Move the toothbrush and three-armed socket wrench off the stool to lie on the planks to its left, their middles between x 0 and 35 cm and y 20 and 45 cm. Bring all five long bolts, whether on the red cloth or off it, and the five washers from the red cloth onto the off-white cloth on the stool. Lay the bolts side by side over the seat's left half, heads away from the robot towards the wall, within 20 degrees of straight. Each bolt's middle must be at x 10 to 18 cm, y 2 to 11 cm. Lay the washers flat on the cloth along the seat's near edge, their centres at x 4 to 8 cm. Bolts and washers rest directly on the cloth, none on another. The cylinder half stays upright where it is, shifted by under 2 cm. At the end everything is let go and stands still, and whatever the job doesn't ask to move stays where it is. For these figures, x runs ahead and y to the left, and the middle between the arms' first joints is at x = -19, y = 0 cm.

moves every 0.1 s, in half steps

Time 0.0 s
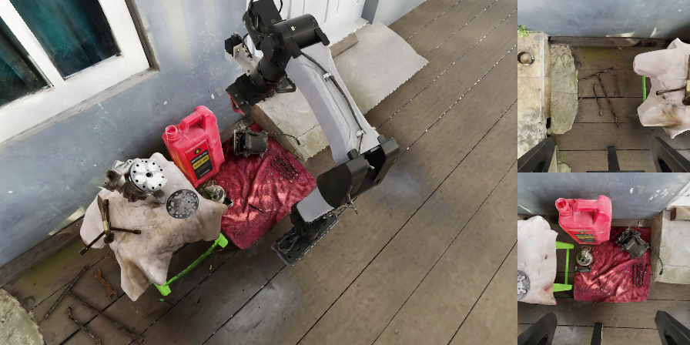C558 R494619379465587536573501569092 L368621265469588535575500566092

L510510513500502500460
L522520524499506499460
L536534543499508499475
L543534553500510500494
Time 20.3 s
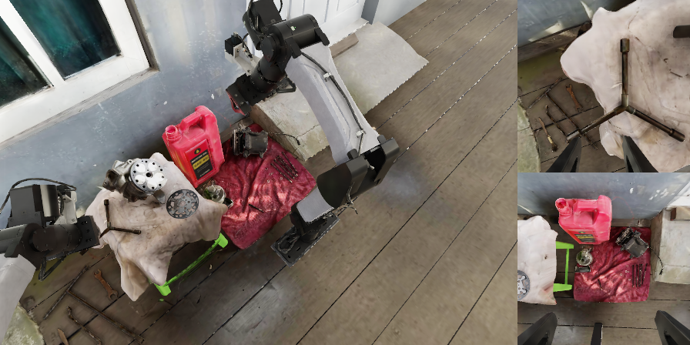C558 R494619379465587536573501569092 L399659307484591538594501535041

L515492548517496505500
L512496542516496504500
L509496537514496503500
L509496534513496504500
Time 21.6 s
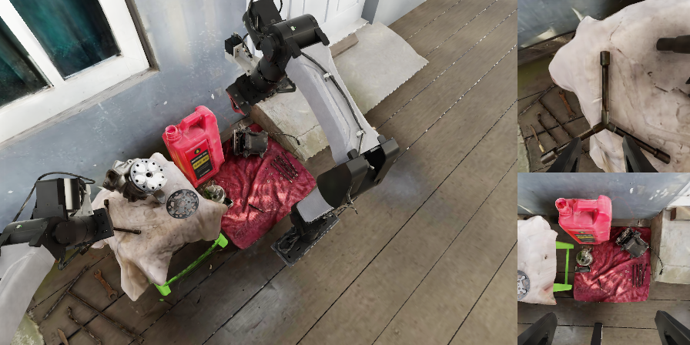C558 R494619379465587536573501569092 L403662313483590540593502536041

L500490517511498503500
L500490517511498503500
L500492514509498503500
L502494510507498501500
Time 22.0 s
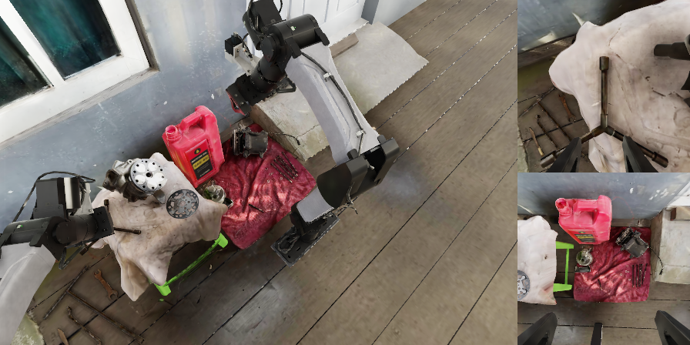C558 R494619379465587536573501569092 L403661314482589542593501537041

L502494507507498501500
L502494507507498501500
L502496507
L502496507
L502496507
L502496507
L502496507
L502496507
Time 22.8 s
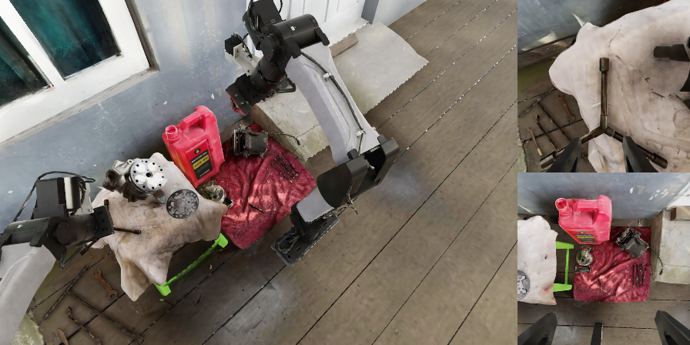C558 R494619379465587536573501569092 L403661314482589542593501537041

L502496507
L501496504
L500494503
L499494501
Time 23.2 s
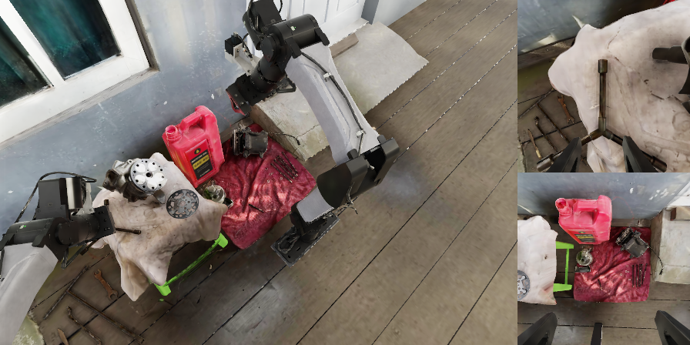C558 R494619379465587536573501569092 L403662315482588543593501537041

L499492501
L500494500
L500494500
L495508514
L489518526500498500500
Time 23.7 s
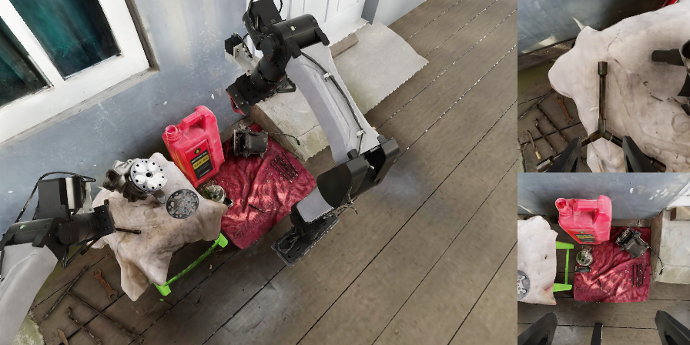C558 R494619379465587536573501569092 L403661315482588544593501537041

L485526533500496500500
L483528531
L483510531504494501500
L486500526507496501500
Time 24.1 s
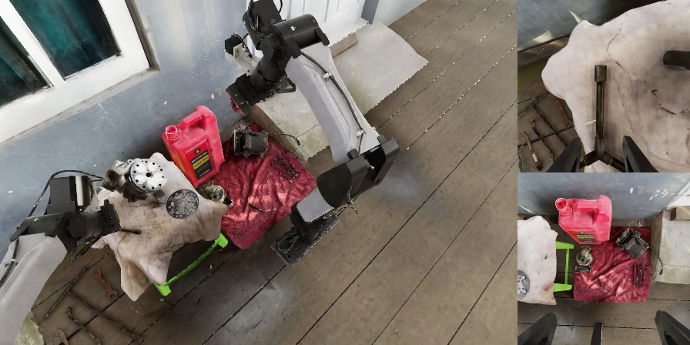C558 R494619379465587536573501569092 L402668319482589541592502538041

L489500520507496501500
L489504514507498501500
L490510510
L492520506
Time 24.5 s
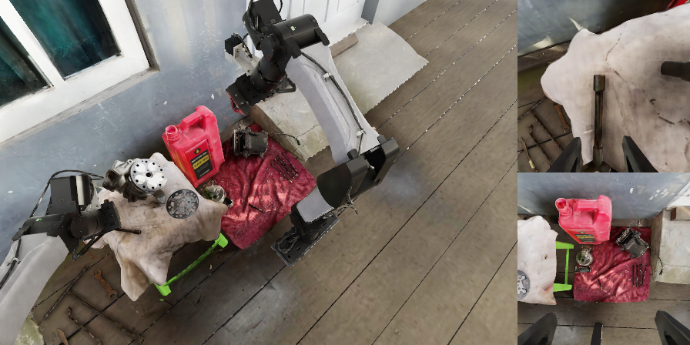C558 R494619379465587536573501569092 L402668321481588544592501539041

L493522502
L493518502
L493512502
L493506502
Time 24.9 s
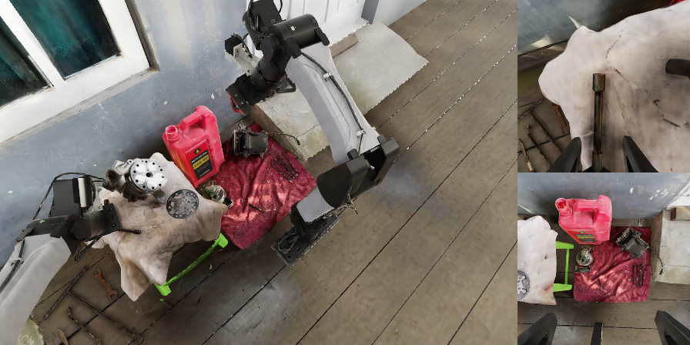C558 R494619379465587536573501569092 L402670321481588544592501539041

L493506502
L493506502
L494506500
L494506500
L493506499
L492506500
L492506500
L493506499
L494506500
L494506500
L493506499
L493506499
L493506499
L494506500
L494506500
L494506500
L494506500
L494504500
L494506500
L494506500
L494506500
L496504499
L496504499497498500460
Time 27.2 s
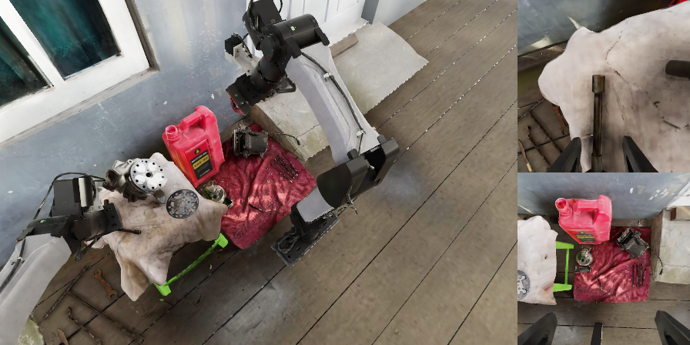C558 R494619379465587536573501569092 L402670321480587544592501539029

L496504499497498500460
L496504499499500499482
L499506496496500499493
L499506496496500499493
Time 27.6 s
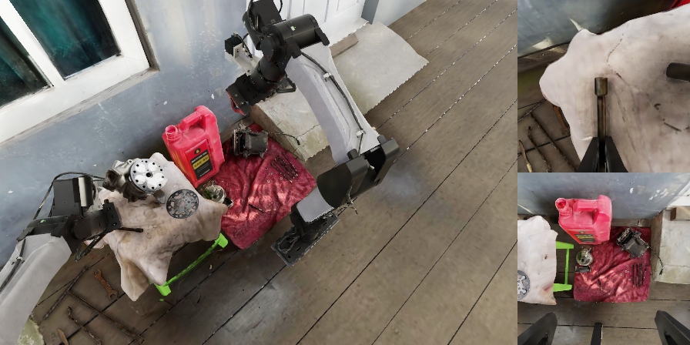C558 R494619379465587536573501569092 L402670321480587545592501539007

L499506496496500499493
L499506496
L499506496
L499506496
L499506496
L499506496
L499504496
L499504496
L499504496
L499504496
L499504496
L499504496
L500504494
L501504493
L501504493
L498484490500502497493
L497466489503504497493
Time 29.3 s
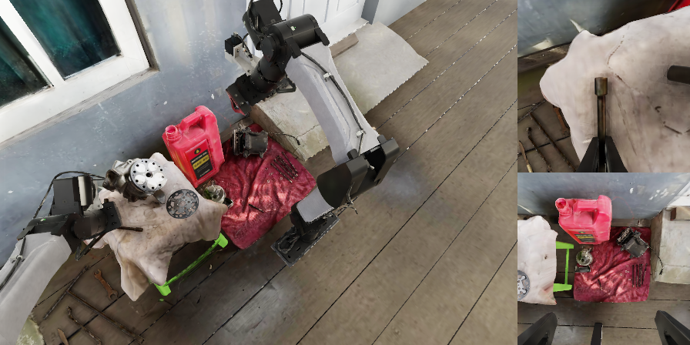C558 R494619379465587536573501569092 L401670322480587545592501539007

L496448485
L494430483
L490416482503502500493
L481406482506500500493
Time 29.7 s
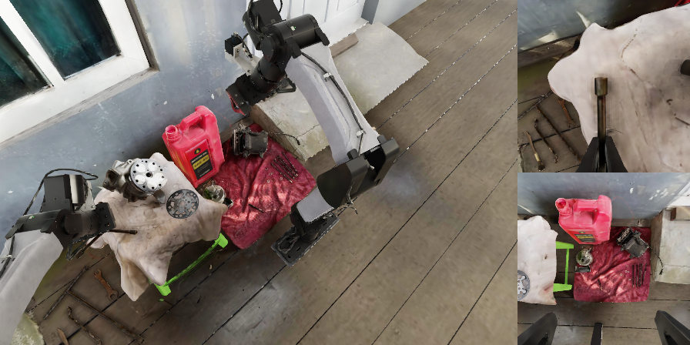C558 R494619379465587536573501569092 L398668319480590539591502541007

L461416471509496503493
L444430460510492501493
L448442458511494503493
L446450458511494503493
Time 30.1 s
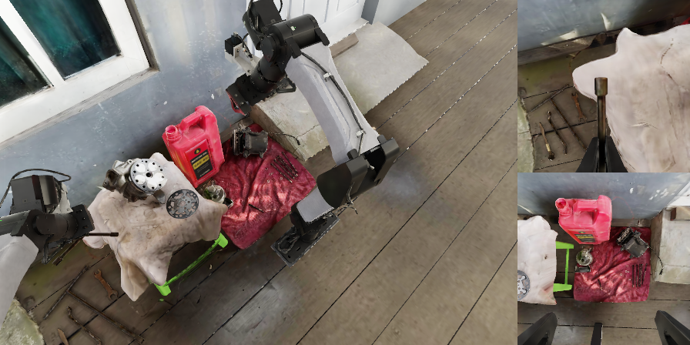C558 R494619379465587536573501569092 L388663314477590537588503548007

L447456460511496503493
L443466453511494503493
L461468462510498501493
L461470465511498503493
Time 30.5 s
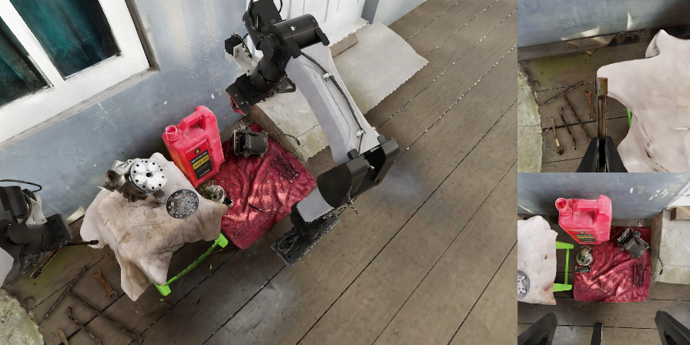C558 R494619379465587536573501569092 L377663307475590534584503554007

L456468468513498504493
L441470460513496504493
L456466471514498505493
L457472481516498507493
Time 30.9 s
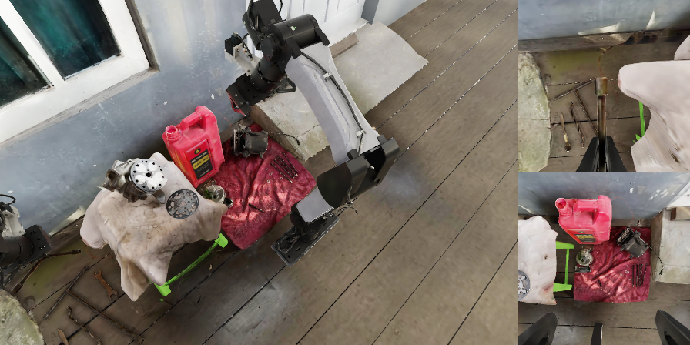C558 R494619379465587536573501569092 L368664300473591531580503560007

L453480485516498507493
L439488485517496508493
L446484492517496508493
L448500499514496508493
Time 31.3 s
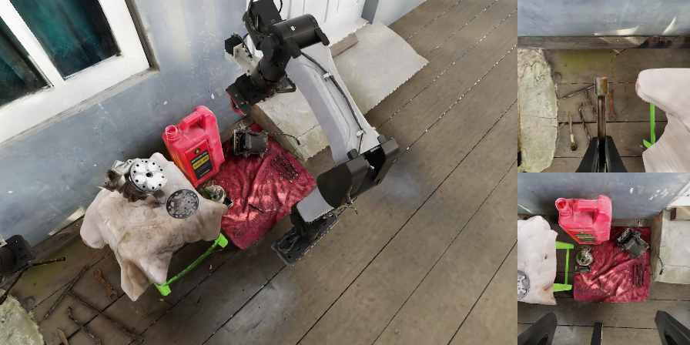C558 R494619379465587536573501569092 L359665294471591530576502565007

L446516506513496507493
L435532504511494505493
L445520502513496507493
L446520509513496510493
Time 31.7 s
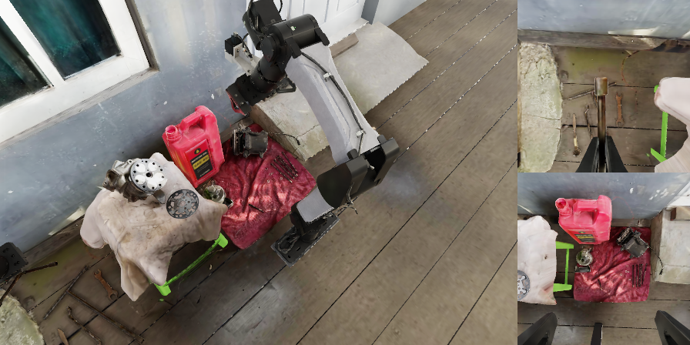C558 R494619379465587536573501569092 L351673291470591528571502570007

L447522518514496511493
L437536519513492510493
L449526515513494510493
L448528516513494510493
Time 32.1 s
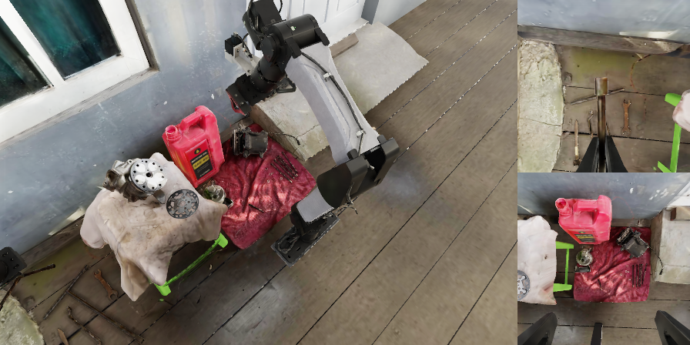C558 R494619379465587536573501569092 L344681290469591526568502574007

L445528522514492511493
L435542524513488513493
L448528522511490511493
L444522523513488513493
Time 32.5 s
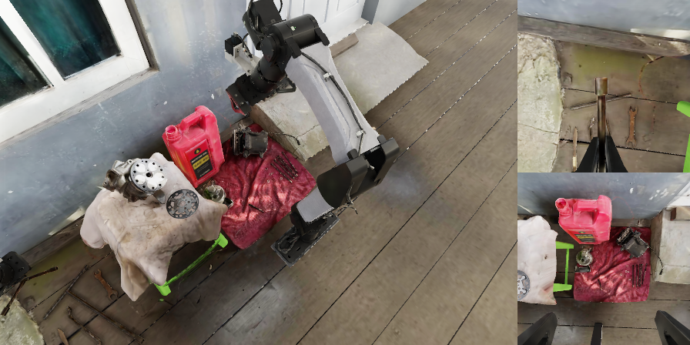C558 R494619379465587536573501569092 L339692290469592524565502576007

L437518528516488515493
L425530531514484517493
L434516528514486517493
L431512531513486518493
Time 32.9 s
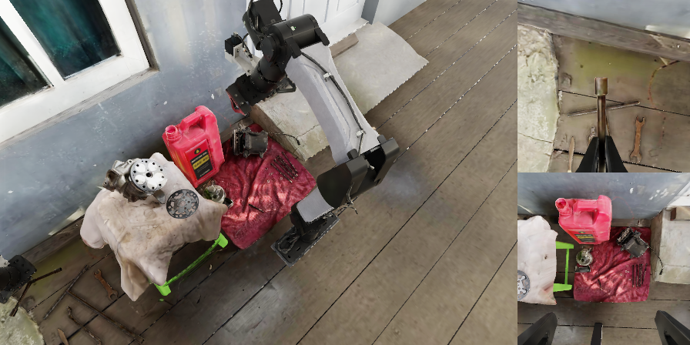C558 R494619379465587536573501569092 L334704291469593522560501580007

L426508534514486520493
L414522537514484520493
L428512528513486518493
L434518525512486517493
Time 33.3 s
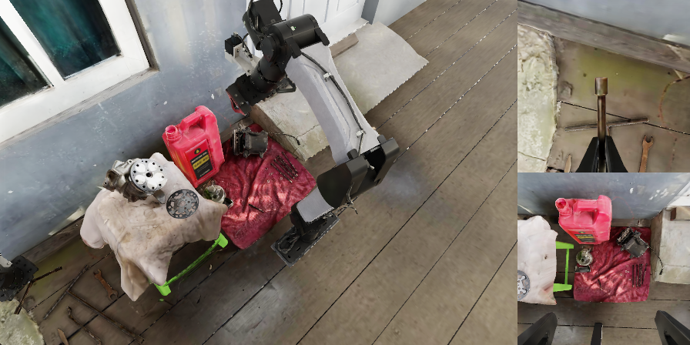C558 R494619379465587536573501569092 L328713292467592520555502583007

L432520526513488518493
L424530532513486518493
L435518526512488517493
L441520523512490517493
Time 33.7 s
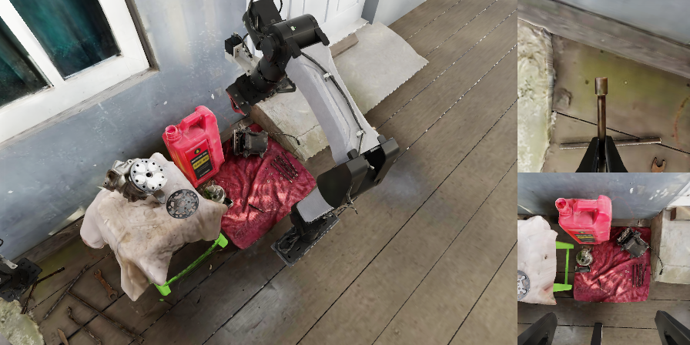C558 R494619379465587536573501569092 L323723293466592519551502586007

L441524523512492517493
L434538528513492518493
L444524523512492517493
L452522520510494515493
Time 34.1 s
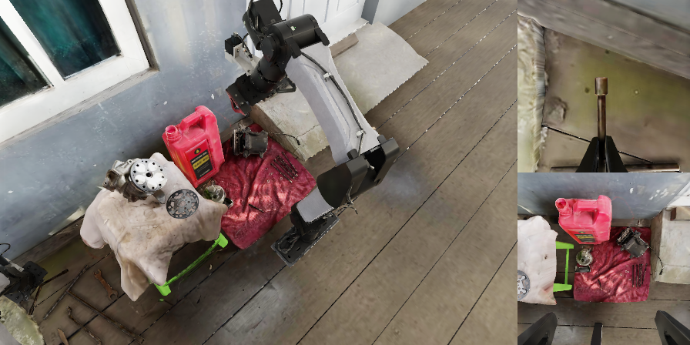C558 R494619379465587536573501569092 L320734293465592518549502587007

L455512523510496518493
L451510528512496520493
L455510523510496518493
L459504522510496515493
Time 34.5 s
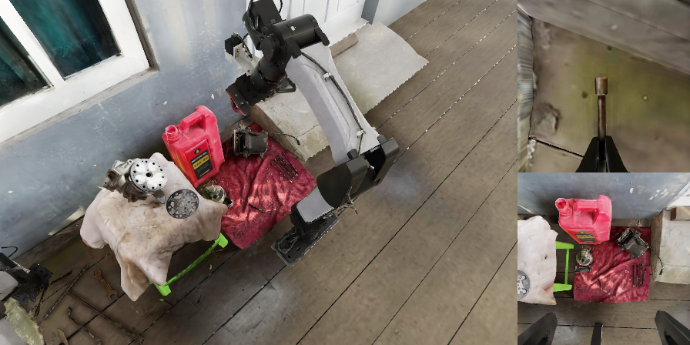C558 R494619379465587536573501569092 L319742293464592518549502587007

L459496522510496515493
L458488523510498515493
L458484523510498515493
L462486522510498515493
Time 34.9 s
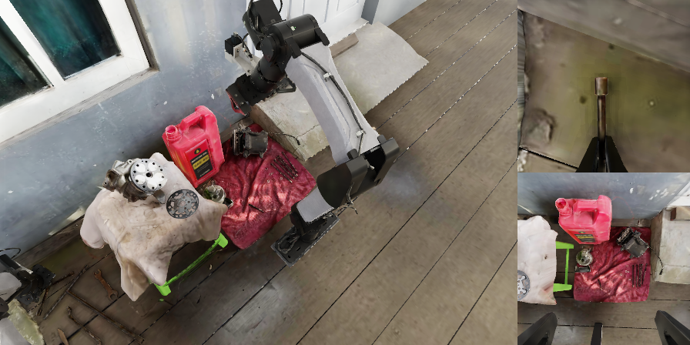C558 R494619379465587536573501569092 L318745293464591518548502588007

L464488520509498514493
L466490520509498514493
L466486520509498514493
L466478520509498514493
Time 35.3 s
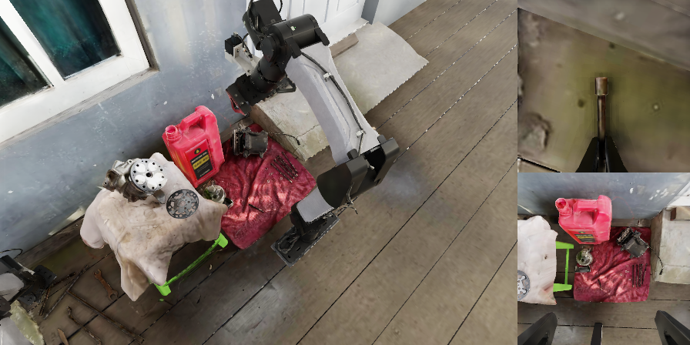C558 R494619379465587536573501569092 L318747293463591519548502588007

L468476519509498514493
L469476517507498513493
L469476517507498513493
L469476517507498513493
L469476517507498513493
L469476517507498513493
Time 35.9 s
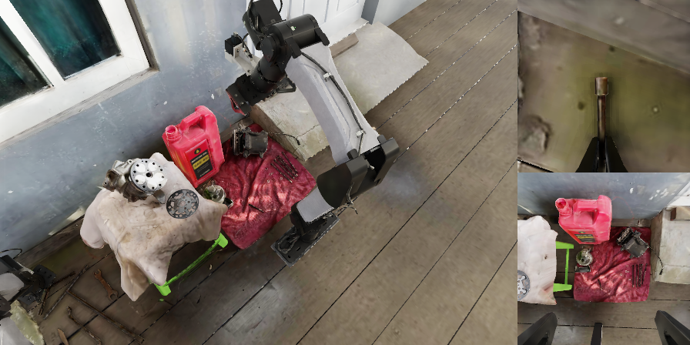C558 R494619379465587536573501569092 L317747294462590519548502588007

L473478516507498513493
L480482512506498508493
L489488506504498504493
L493490504
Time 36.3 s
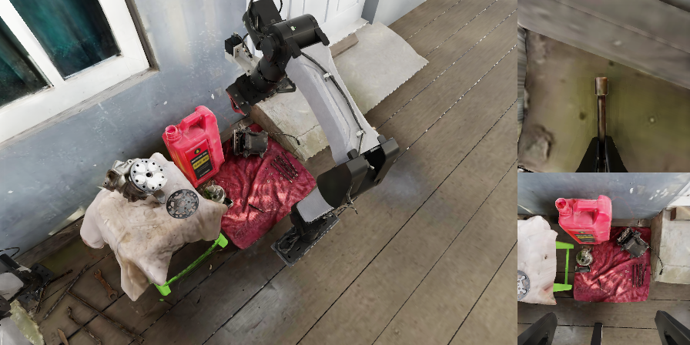C558 R494619379465587536573501569092 L314745295459589521547501588007

L493492504
L493492504
L493492504
L493492504
L494492506
L496492504
L496492504
L496494504
L497494503
L497494503
L497494503
L497494503
L497494503
L497494503
L497494503
L499494501
L499500504
L499506507
L497506506
L499512504
L503518503
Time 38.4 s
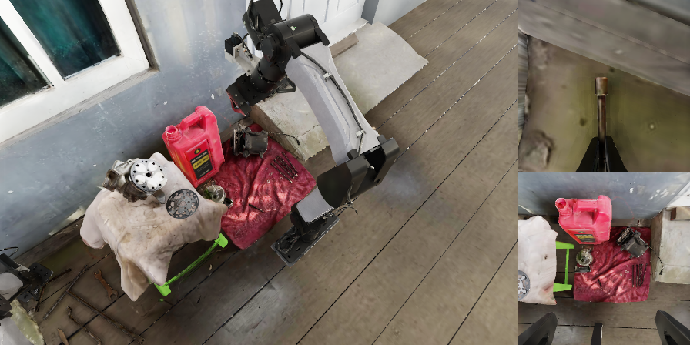C558 R494619379465587536573501569092 L313745296457588522547501588007

L503522503
L503520500
L501512501
L503506503
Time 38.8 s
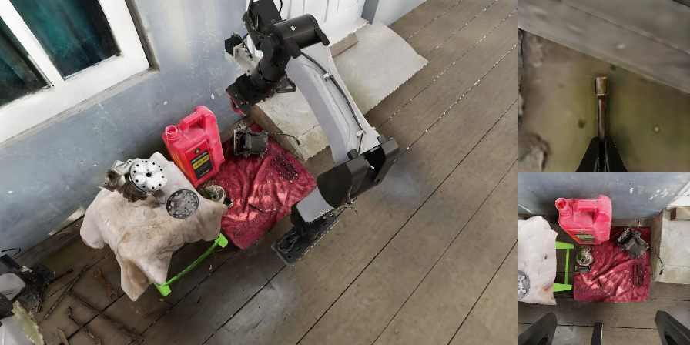C558 R494619379465587536573501569092 L313747296457588521547501588007

L503506503
L504506501
L504506501
L504506501
L504506501
L504506501
L504506501
L504506501
L504506501
L504506501
L506506500
L506506500
L507506501
L507506501
L506506500
L506506500
L507506501
L506506500
L506506500
L506506500
L507506501
L507506501
L506506500
R503520503497494497460 L506506500499502499523
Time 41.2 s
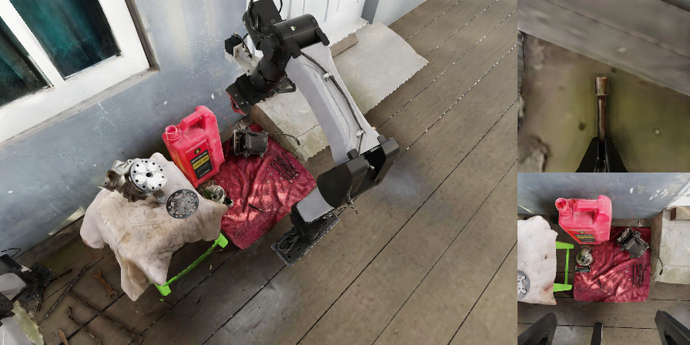C558 R494619379465587536573501569092 L313747296457588521547501588007

R504538504496490496460 L506506500499502499523
R507568507493482493460 L506494500499502499517
R506580511494476492463 L506480500
R502562513499476496473 L506478500
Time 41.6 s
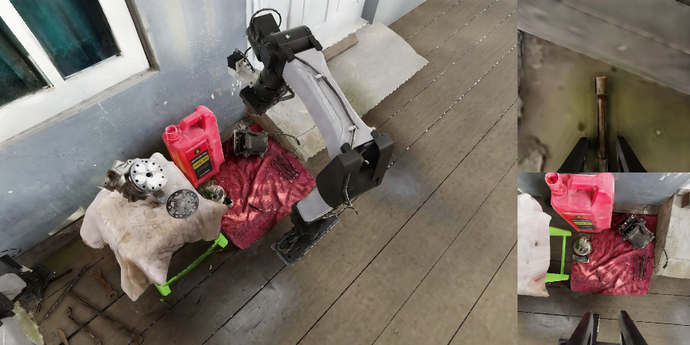C558 R497629380469591528570502572025 L313748296457588521547501588028

R497556514501472499491 L510460498
R499562516501470499500 L514444497
R500576514499468496500 L517428494
R502582516498468493500 L520406494
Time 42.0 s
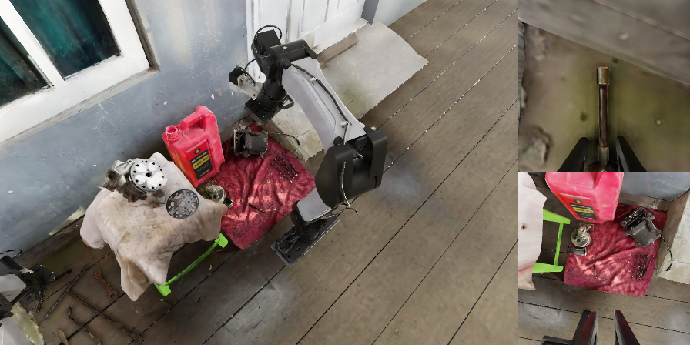C558 R499642381471593521560501580017 L315746294458588521547502588028

R499584518498466493500 L517386494
R499588521497468494500 L521380493
R500592520496468493500 L528384488
R503592520497468492500 L537394483
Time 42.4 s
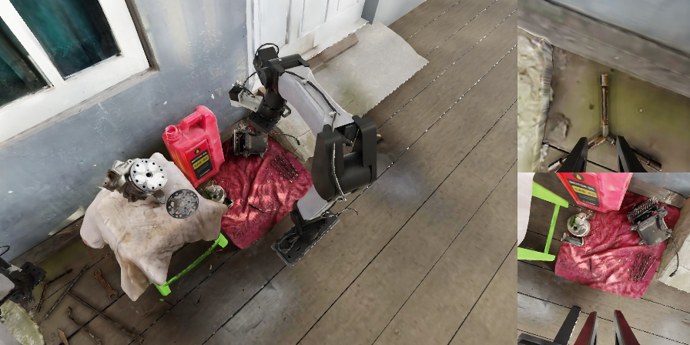C558 R500655383474596514549501587017 L316733294455587522546501589029

R503590517497466492500 L543404475497500494500
R505592518498468490500 L548406474497500494500
R507594518498468490500 L549406475497502494500
R509594517500468489500 L549406475497502494500
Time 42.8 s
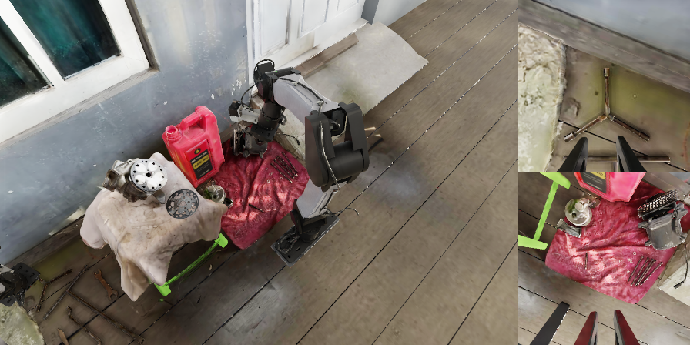C558 R501669384477597507535502594017 L320722290455587522546501589029

R514594517500470486500 L551404477
R516596518501470484500 L555406475497502494500
R517596517501470484500 L559410474497502494500
R520598517501470484500 L551434479496502493500
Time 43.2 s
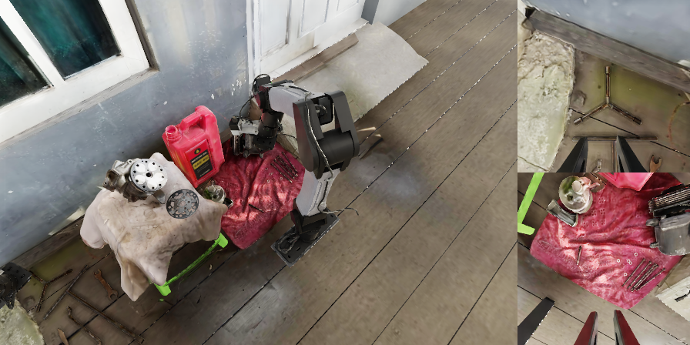C558 R502683386482598503522501598017 L323709288454586522546501589029

R521598515501470484500 L541460487496502493500
R521596515500470483500 L537480491496504493500
R521598512500470483500 L535486490494504492500
R521598512503470483500 L534484491496504493500
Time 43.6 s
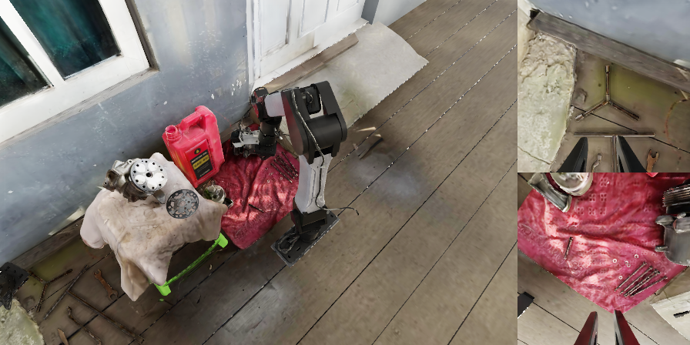C558 R503696389488599501510500599017 L324708287455586522545501589029

R521598510503470483500 L532484492496504493500
R523598508503472483500 L531482494497504494500
R521598510501472484500 L531482494497504494500
R521596507501472484500 L531482494497504494500
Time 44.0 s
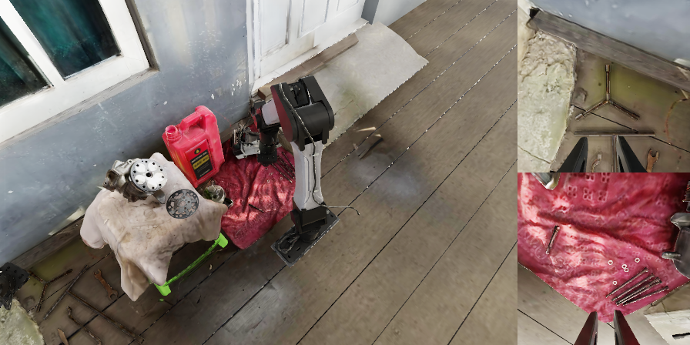C558 R505710391494600501497499600017 L324708287455587522545501589029

R521598507501472484500 L530482493496504496500
R523598505500474486500 L530482493496504496500
R523592503501476487500 L524480495
R520568500500482489500 L518478498
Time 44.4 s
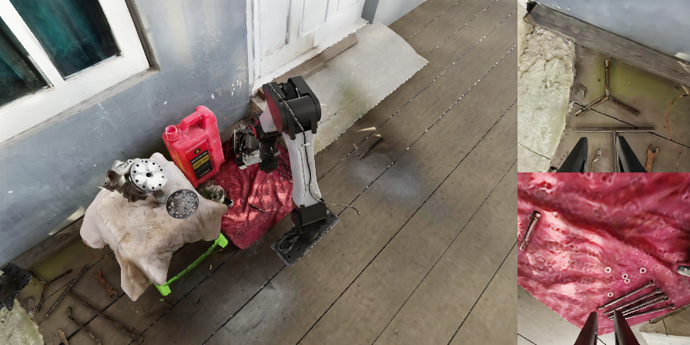C558 R507726393500600502485498599017 L326708287456587521546501589029

R517554503500488494500 L517478497
R517550500499492496500 L517476497
R518552498496494499500 L517478497
R515548496494496497500 L517476497
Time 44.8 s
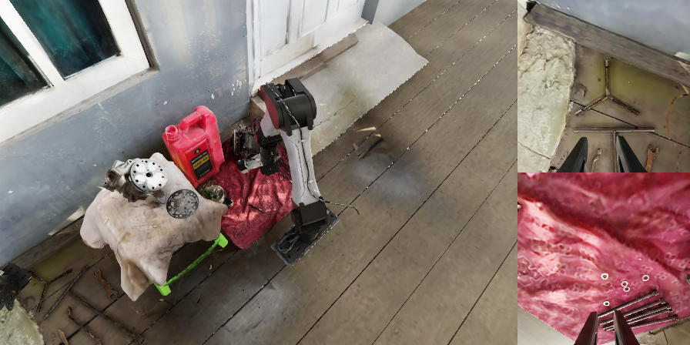C558 R509732394500600503481498598017 L326708287457588521546501589029

R513538498496496499500 L517476497
R508530500 L516476498
R507528501 L516476498
R507528498 L516478498
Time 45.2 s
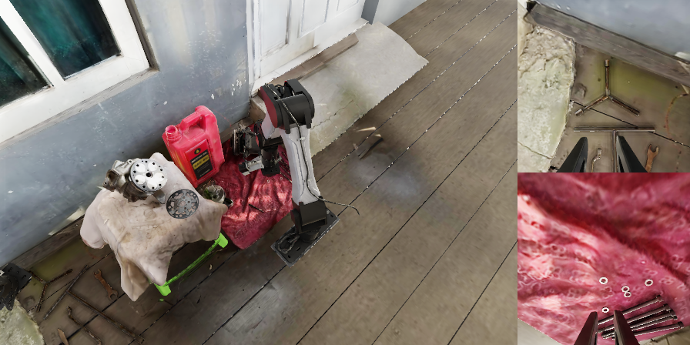C558 R509736395500600503481497598017 L326708287456588521546501589029

R508530497494496500500 L516476498
R508528494494496500500 L516476498
R508522494494498500500 L516478498
R506516491494498500500 L516478498
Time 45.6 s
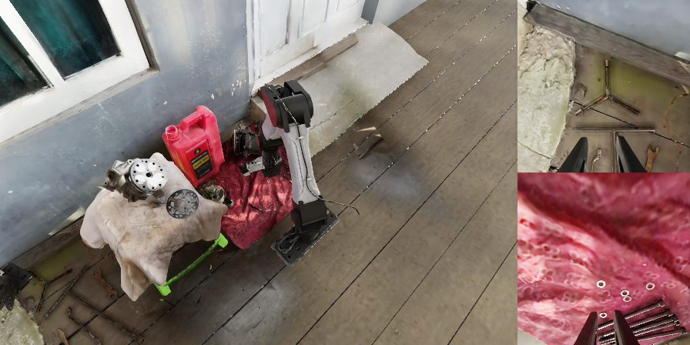C558 R510738396500600504480497598017 L326708287457588521546501589029

R504512490494498500500 L516478498
R504512490492498500500 L516476498
R505512489492498500500 L516476498
R505512486492498500500 L513480498
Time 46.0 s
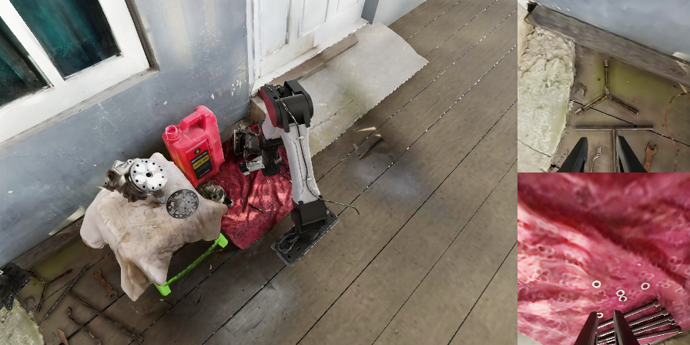C558 R510738397500600505480495598017 L326707287456587521546501589029

R507514482490498499500 L511486497
R507514479490498499500 L513490496
R507514479490498499500 L511490497
R505514480490498499500 L511490497
R505514480490498499500 L511488497
R507514479490498499500 L511488497
R507514479490498499500 L511488497
R507514479490498499500 L511488497
R505514480490498499500 L511488497
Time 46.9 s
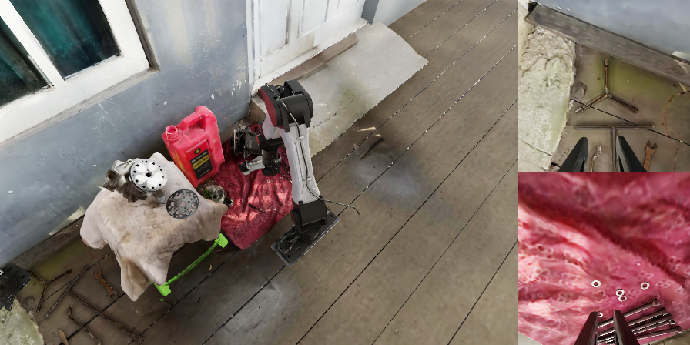C558 R510738397500600505480495598017 L327707286457588521546501589029

R507514479490498499500 L508490500
R505512483492498500500 L504494501
R504510484492500500500
R504508484492500500500
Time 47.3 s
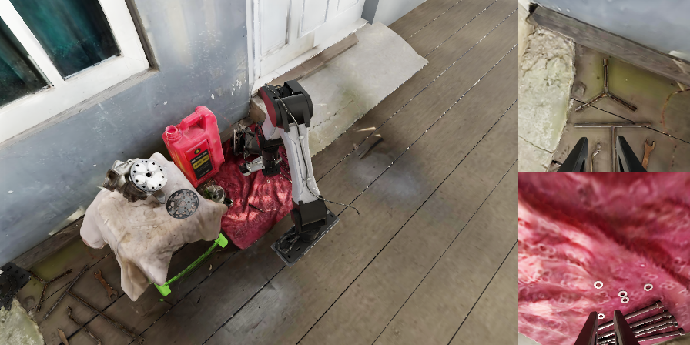C558 R510739396500600504479496598017 L328705286457588521547501588029

R504508484492500500500
R504508484492500500500
R504508484492500500500
R504508484492500500500
R504508484492500500500
R503504486494500500500
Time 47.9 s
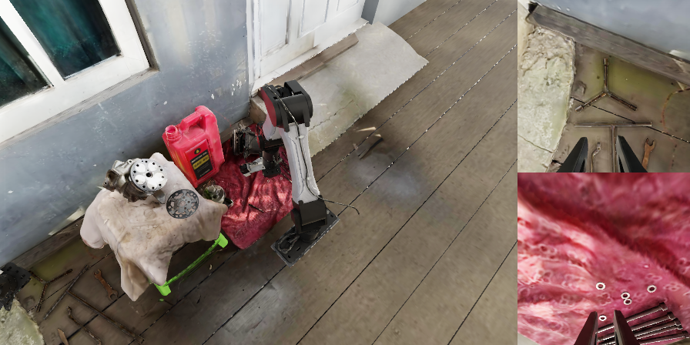C558 R510740396500600503480497598017 L328705286457588521547501588029

R503502489
R501500490
R501500490
R497510489496498499516
R494518489496498499516
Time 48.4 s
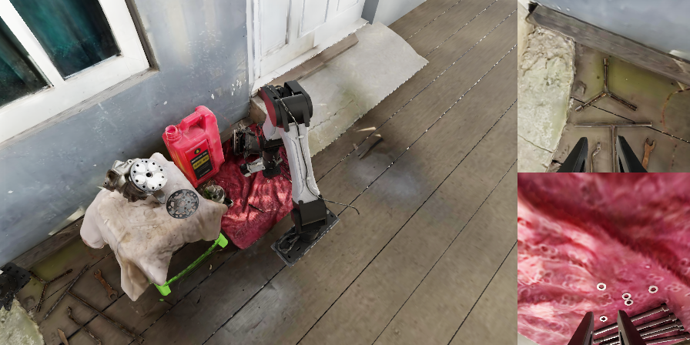C558 R510740396500600502480498598024 L328705286457588521547501588029

R491522489496498499509
R491520492
R487516499
R484512502
